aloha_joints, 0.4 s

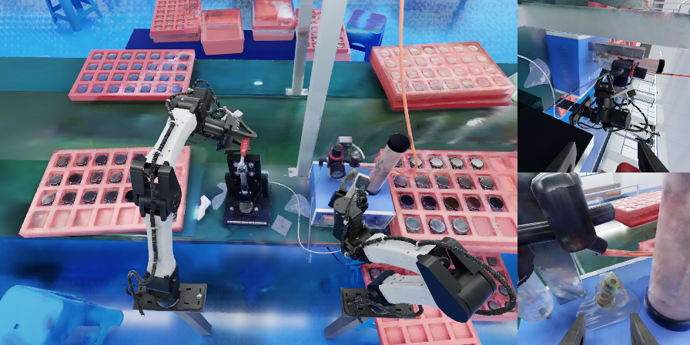R joints 37 71 16 39 53 21, 316 -240 160, 94 -29 -17, -31 -94 -14, 38. L joints -10 120 119 -77 70 -19, 392 81 274, -10 -94 -34, 10 -35 93, 53. Camera -196 35 978, 56 2 -83, 3 -100 0
[-0.170, 2.101, 2.071, -1.351, 1.214, -0.338, 0.56, 0.648, 1.244, 0.288, 0.676, 0.926, 0.364, 0.40]

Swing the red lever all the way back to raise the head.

[0.061, 1.748, 1.576, -0.945, 1.161, -0.082, 0.54, 0.648, 1.244, 0.288, 0.676, 0.926, 0.364, 0.40]
